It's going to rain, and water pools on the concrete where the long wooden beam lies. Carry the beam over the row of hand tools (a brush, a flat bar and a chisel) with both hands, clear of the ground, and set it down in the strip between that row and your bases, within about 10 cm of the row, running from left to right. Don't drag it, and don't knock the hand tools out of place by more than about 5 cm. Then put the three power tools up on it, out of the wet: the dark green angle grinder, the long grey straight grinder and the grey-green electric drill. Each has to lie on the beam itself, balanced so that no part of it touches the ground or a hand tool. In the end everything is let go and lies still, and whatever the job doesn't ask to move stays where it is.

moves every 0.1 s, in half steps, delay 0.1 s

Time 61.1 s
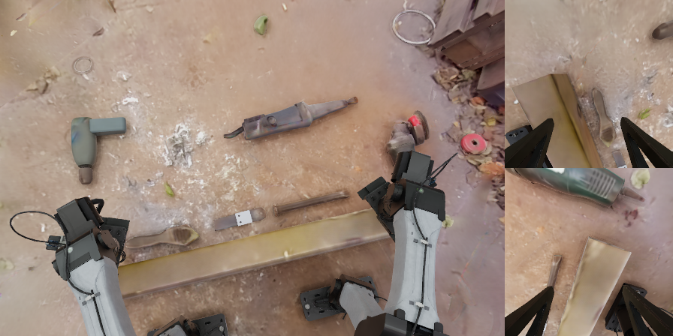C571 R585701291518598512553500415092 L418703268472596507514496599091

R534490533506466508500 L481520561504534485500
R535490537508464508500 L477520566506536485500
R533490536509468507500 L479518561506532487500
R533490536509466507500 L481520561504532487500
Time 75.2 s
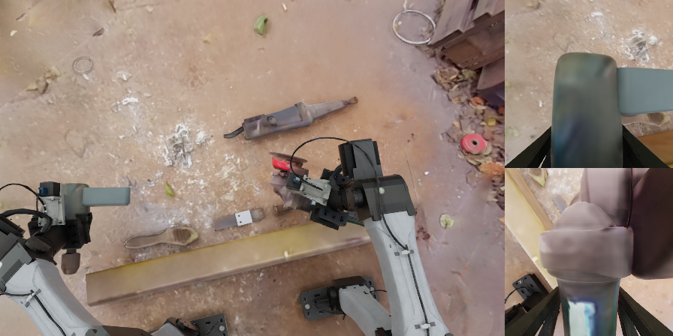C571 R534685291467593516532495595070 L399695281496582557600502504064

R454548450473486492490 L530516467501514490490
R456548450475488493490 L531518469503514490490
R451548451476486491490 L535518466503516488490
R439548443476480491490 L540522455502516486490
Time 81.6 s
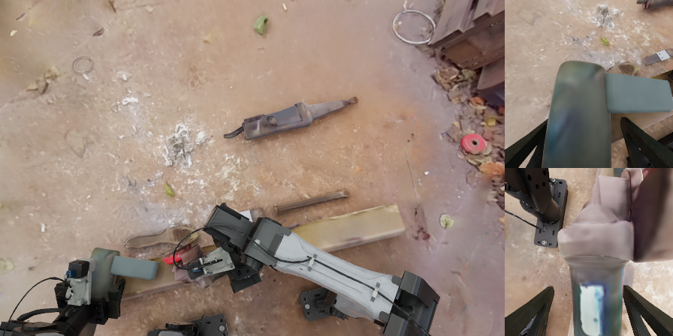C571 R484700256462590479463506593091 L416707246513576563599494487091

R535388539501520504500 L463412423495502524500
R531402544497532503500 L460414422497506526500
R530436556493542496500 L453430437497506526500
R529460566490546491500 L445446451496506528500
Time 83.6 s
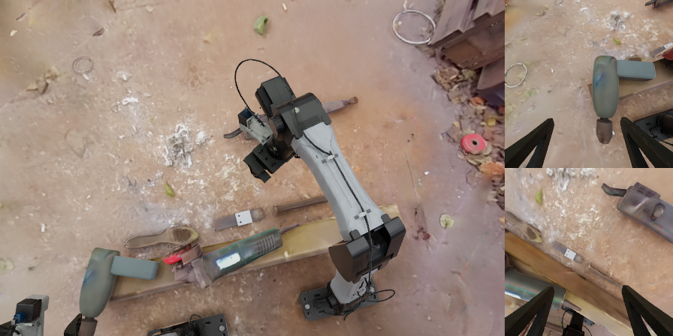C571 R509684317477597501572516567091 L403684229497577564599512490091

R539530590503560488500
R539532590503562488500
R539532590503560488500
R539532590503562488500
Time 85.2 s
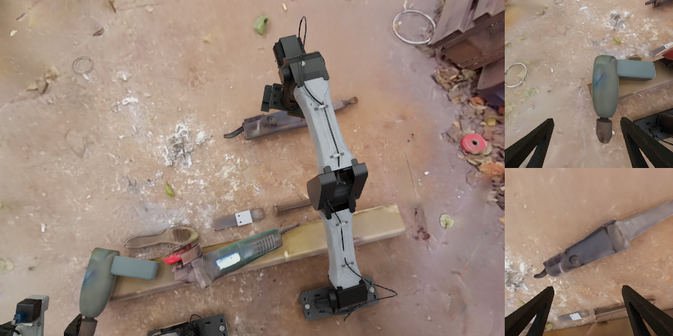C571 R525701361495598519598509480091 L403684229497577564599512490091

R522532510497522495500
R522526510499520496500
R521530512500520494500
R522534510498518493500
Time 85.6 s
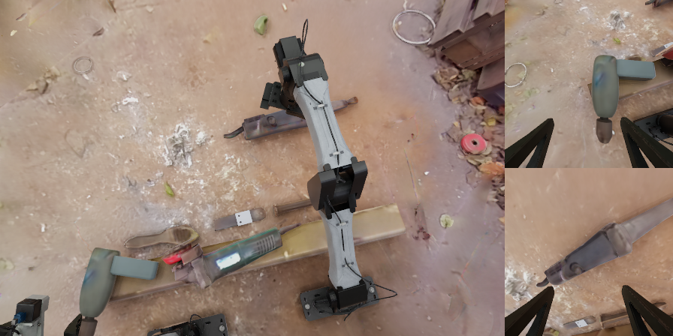C571 R525703363495598520596510472091 L403684229497577564599512490091

R522530510498518493500
R521530508498514493500
R521530506496546501500
R522528504494576507500
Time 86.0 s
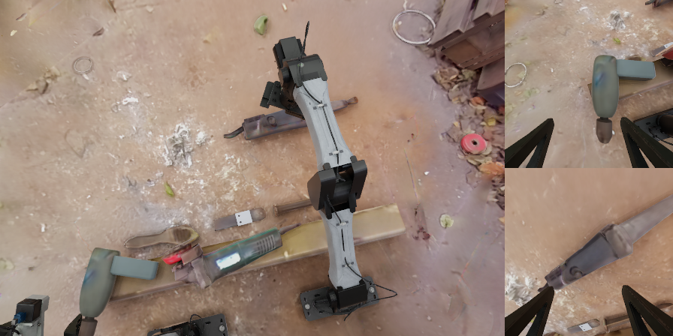C571 R526704364496598521593511466091 L403684229497577564599512490091

R520524502494610513500
R520524504493628517500
R518524501493626517500
R518522503494618515500
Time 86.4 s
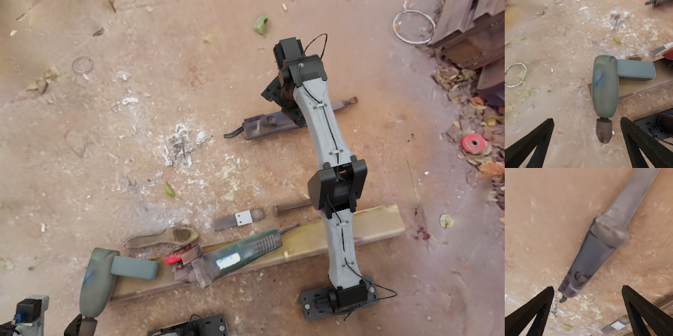C571 R527705363497598521567517428091 L403684229497577564599512490091

R518522503493584509500
R518522503495554503500
R518518503497530497500
R518516503497516495500
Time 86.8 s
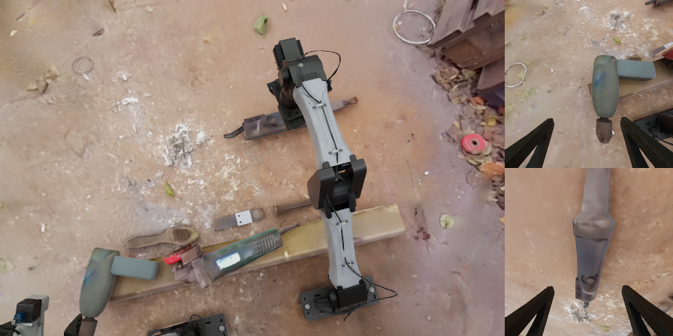C571 R528706362498598519534519408091 L403684229497577564599512490091

R520514504498510493500
R518514503498508493500
R518512503500506494500
R512508503
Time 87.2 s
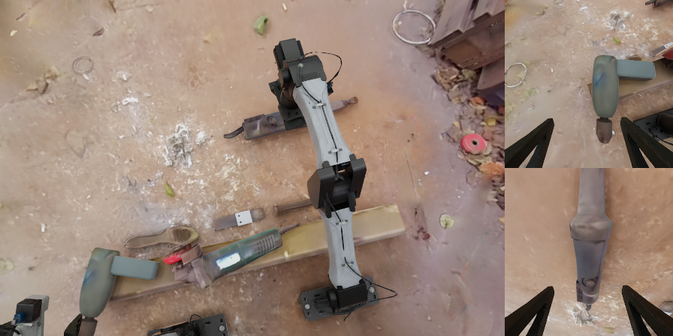C571 R529707363500598519530518406091 L403684229497577564599512490091

R508506500
hold
hold
hold
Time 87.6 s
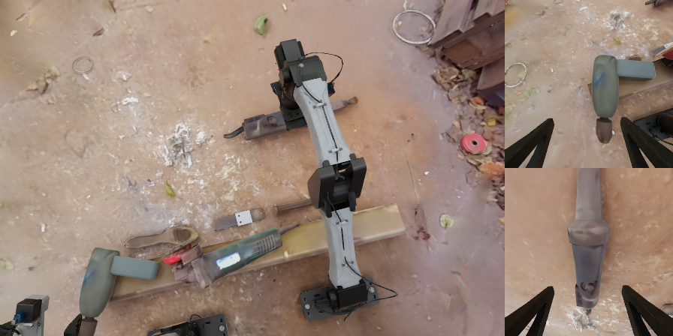C571 R531708363502598518529517406091 L403684229497577564599512490091

hold
R500496500
R498494499
R498494499
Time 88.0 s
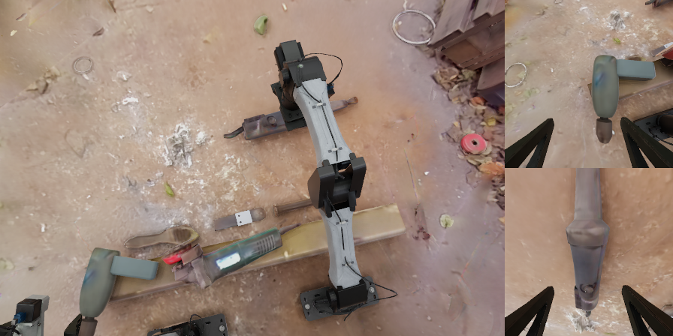C571 R531709363502598518529517406091 L403684229497577564599512490091

R498492499
R498492499
R500492500
R505510504
R510528509502496501500
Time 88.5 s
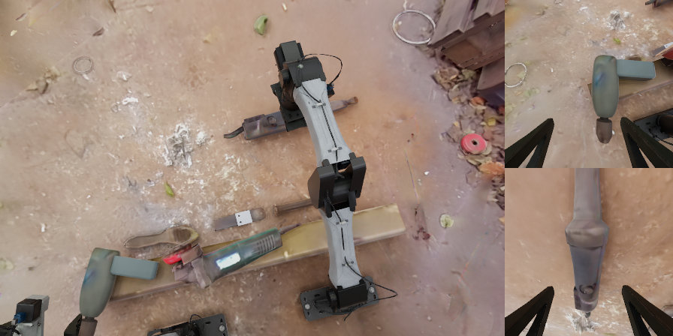C571 R531710363502598518529517406091 L403684229497577564599512490091

R512544508
R510548507
R504548507
R500548508
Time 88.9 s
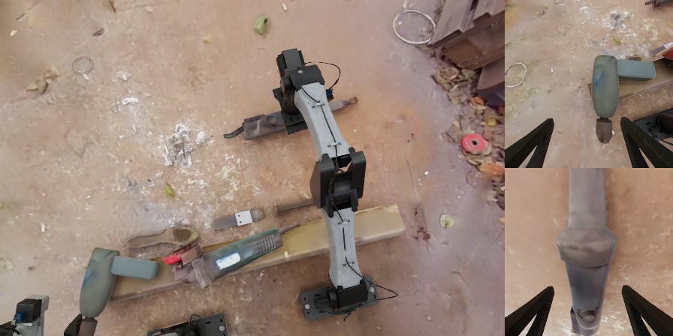C571 R532720365503598518529516406091 L403684229497577564599512490091

R498544508
R498546506
R500534500496496501500
R501526496494496500500
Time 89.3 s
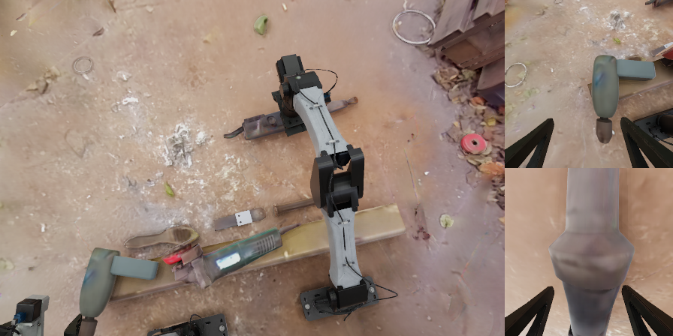C571 R532725367502598521529519406091 L403684229497577564599512490091

R501524496494496500500
R499524496494496500500
R497524495494496500500
R497524495494496500500
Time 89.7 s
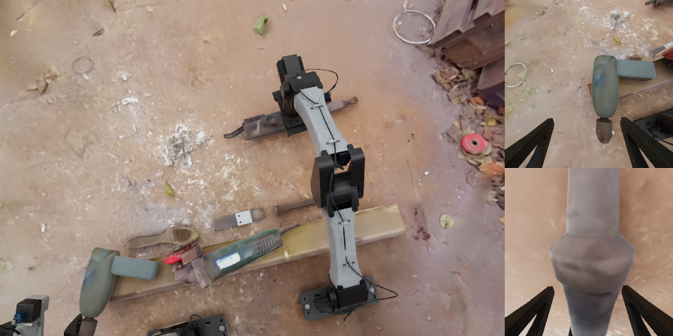C571 R533725367502598521529519406091 L403684229497577564599512490091

R497524495496496501460
R497518497496498501460
R497510497498498501460
R496510499498498501460
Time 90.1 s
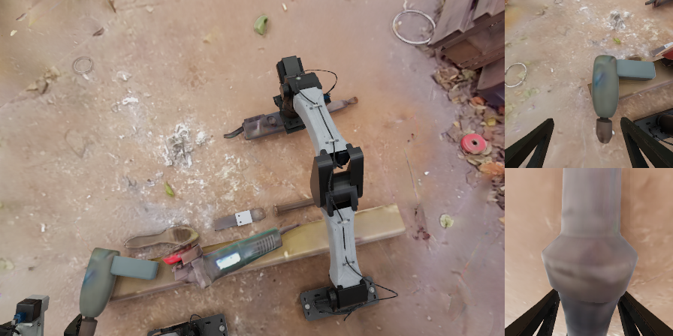C571 R533727367502598519530518406073 L403684229497577564599512490091

R496510499498498501460
R497478503503498503490
R498448508508498502490
R496412513513498504490
R496378522521500506490
R494342527529500508490
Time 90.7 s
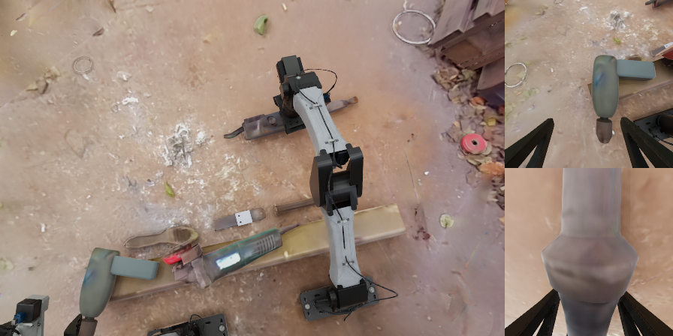C571 R533727367502598518531517406073 L403684229497577564599512490091

R494346527529502508490
R493348533533504507490
R492350543539504509490
R492350543542504508490
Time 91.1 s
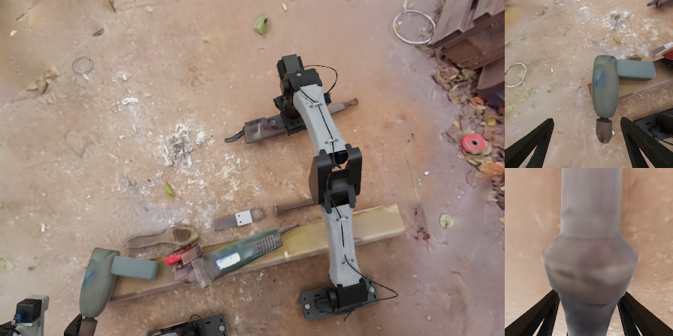C571 R533727364502599512532511406073 L403684229497577564599512490091

R492350543542504508490
R492350543542504508490
R492352542540504507490
R492354542540504507490
R493360540538502506490
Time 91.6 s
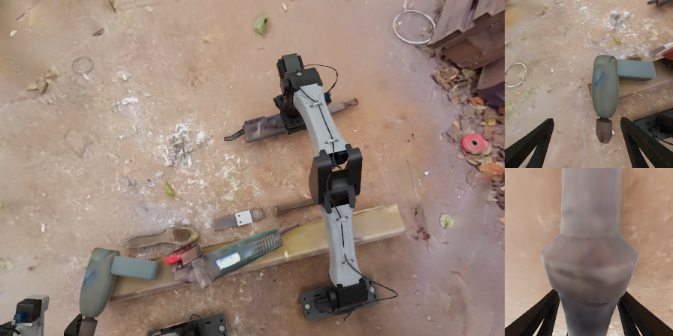C571 R533725365502599513531512406073 L403684229497577564599512490091

R496340536540500505490
R499356527534500505490
R504348501528500504490
R511346476522500502490
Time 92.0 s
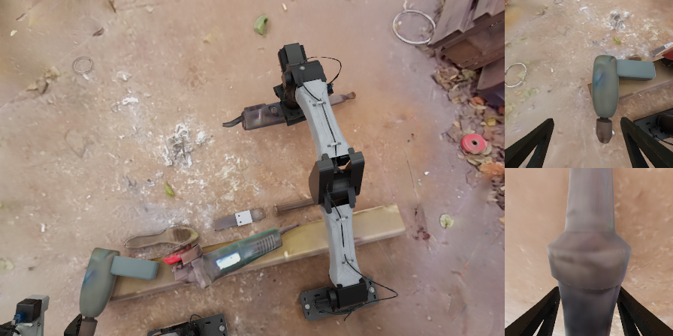C571 R532716369500598522530521407073 L403684229497577564599512490091

R511360474518500501490
R512358464520500502490
R512362464520500502490
R516370450516498500490
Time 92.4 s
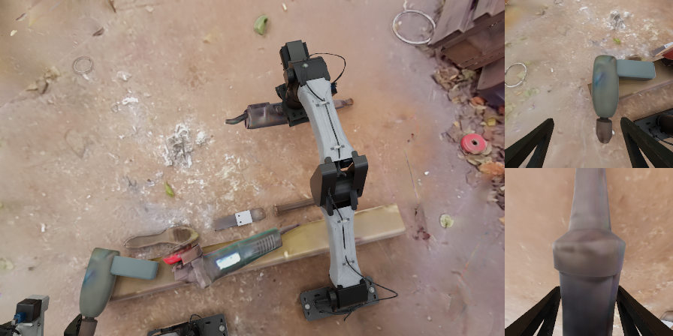C571 R533710364500598519530518406072 L403684229497577564599512490091

R515388448513498499490
R514410450508498500490
R514430456504498499490
R514446458
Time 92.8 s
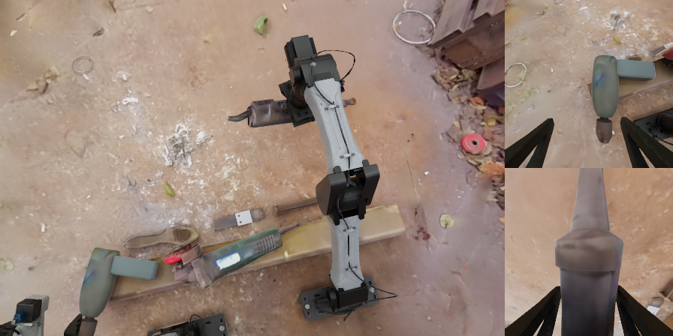C571 R534699359500598521530520407072 L403684229497577564599512490091

R513450460502498499490
R510446463
R500500500500500500490
R500500500
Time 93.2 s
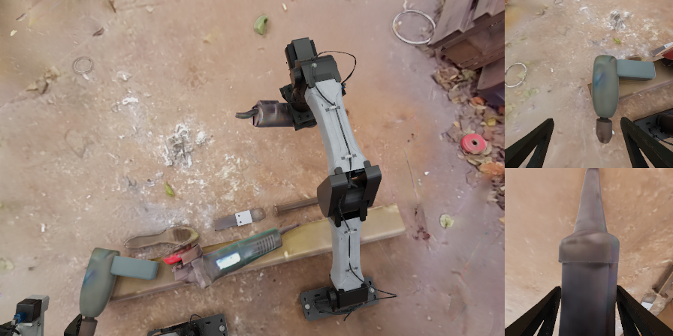C571 R535700356501598518530517406072 L403684229497577564599512490091

R497498510
R497500510
R497502510
R498504506
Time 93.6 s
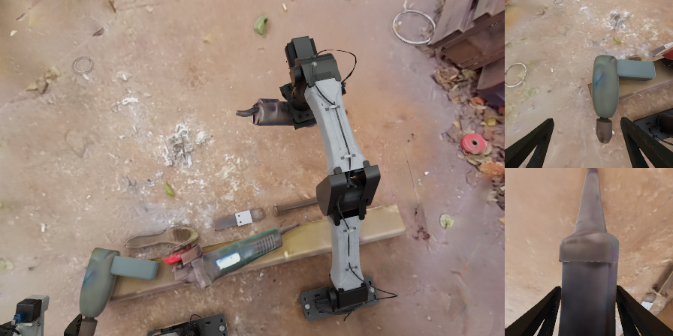C571 R535699357501598518529517406072 L403684229497577564599512490091

R499504504
R499504504
R504504487
R507502469499498498490
R512508441497498495490
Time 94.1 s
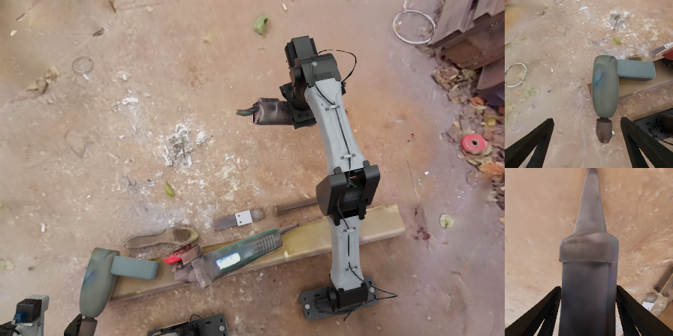C571 R534700357500598518529518406072 L403684229497577564599512490091

R518502414496496493490
R515514411496498493490
R507526417496504493490
R494544434499506496490
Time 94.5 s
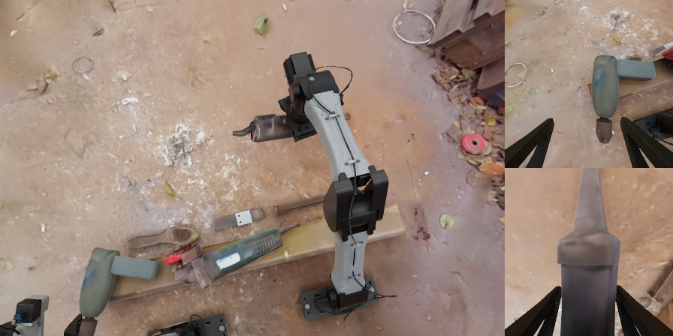C571 R535705350501598518533517407071 L403684229497577564599512490091

R486558446499506498490
R483570450494506498490
R486576453492506498490
R494574457494508498490
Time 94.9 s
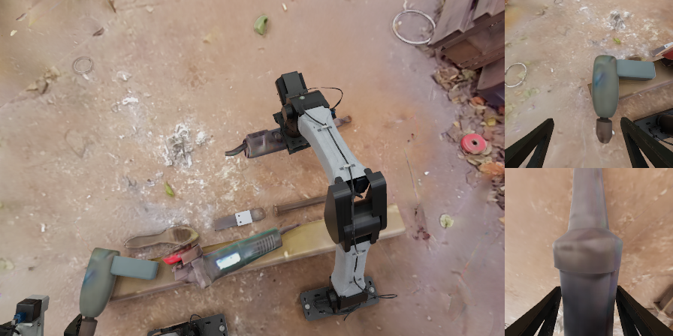C571 R531715346502598520534518408071 L403684229497577564599512490091

R499570460494508498490
R503560461492508498490
R506554462490508497490
R508552465490508497490
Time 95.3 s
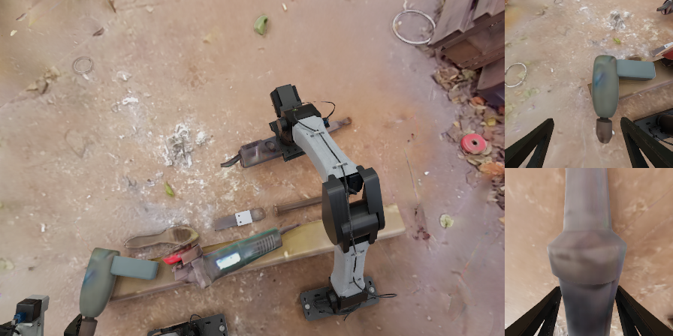C571 R529723345501598521534520408071 L403684229497577564599512490091

R507554467490508497490
R508556465489506495490
R510560463489504495490
R512564464487502494490
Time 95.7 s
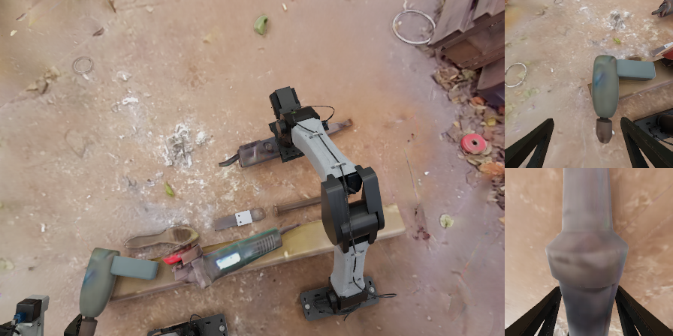C571 R528725345501597523530521407071 L403684229497577564599512490091

R513568462487500494490
R513570462488500492490
R513574462486500492490
R515574463486500492490
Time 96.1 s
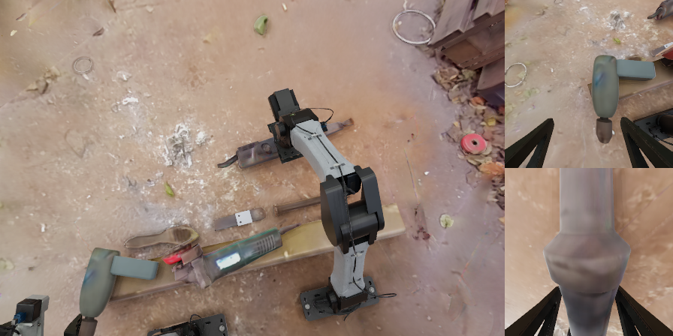C571 R528726345500597524530522407071 L403684229497577564599512490091

R515574463486500492490
R515574463486500492490
R515574463486500492490
R517574463484500491490
R515574463484500491490
R515574463486500492490
R515574463486500492490
R520574443484500491490
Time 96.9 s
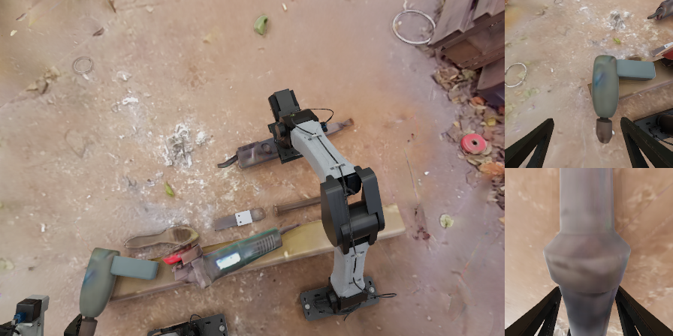C571 R528726345500597524530523407071 L403684229497577564599512490091

R525574426484500491490
R524572428482500491522
R524574430478500490522
R523576432476500489519
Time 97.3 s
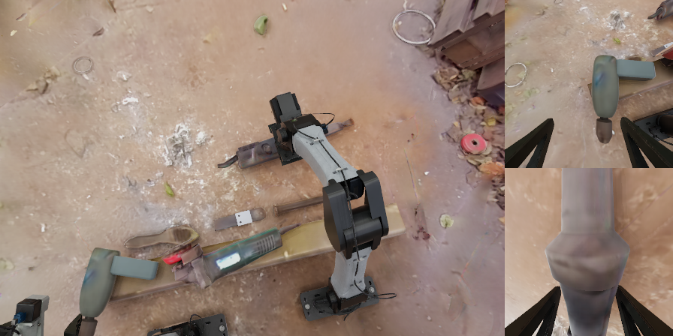C571 R528724345499595530529529409082 L403684229497577564599512490091

R526602422466500488500
R526624414460500487500
R524628413458500488500
R523622417460500489500
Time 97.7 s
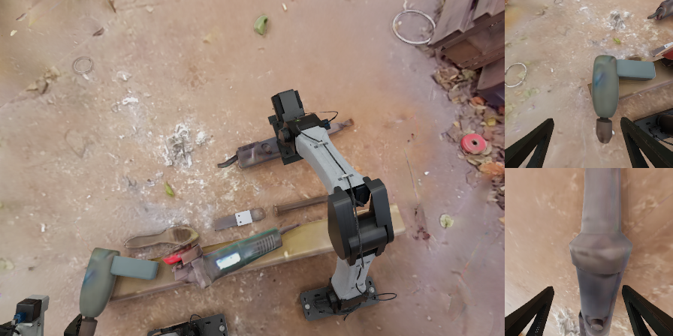C571 R528720345499594534529533410092 L403684229497577564599512490091

R521576427463500490500
R517526438467500491500
R511472470469500491500
R505450491465500490500
